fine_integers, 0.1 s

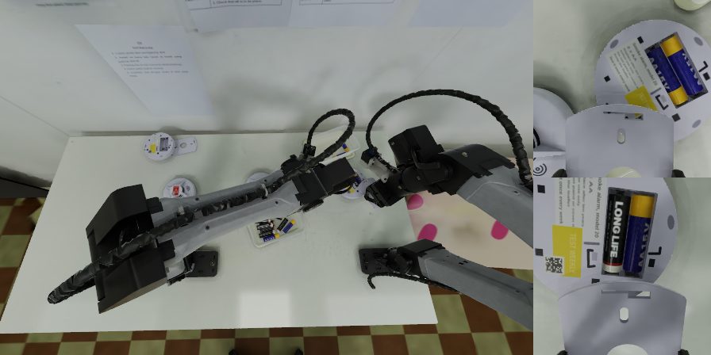R 189 -254 86, 7 3 -100, 49 -87 1, 59. L 204 -12 96, 36 -5 -93, -29 -95 -6, 59. Camera 45 73 627, 34 -1 -94, -1 -100 1
18921,-25392,8628,-30289,-8014,-1202,5931,20366,-1245,9624,-30505,4750,-5760,5942

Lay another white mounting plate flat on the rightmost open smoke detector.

18701,-24930,9505,-30061,-7968,-1572,5530,20135,-3562,10430,-30892,5390,-6251,5454
